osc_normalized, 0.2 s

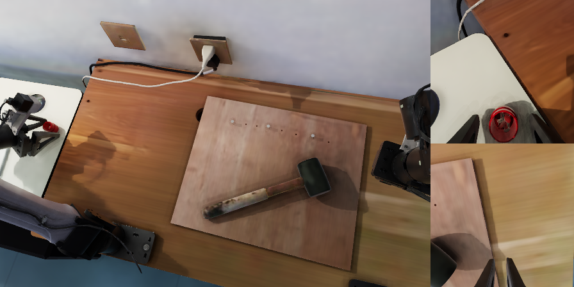R 247 -244 95, 17 -4 -98, -18 -98 1, 15. L 225 567 19, 56 -36 -75, -53 -85 1, 58. Camera 50 -1 709, 29 17 -94, 22 -97 -11

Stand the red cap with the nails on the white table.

[0.000, 0.000, 0.000, 0.000, 0.000, 0.000, 0.71, 0.001, 0.008, 0.080, 0.061, -0.016, 0.002, -0.25]
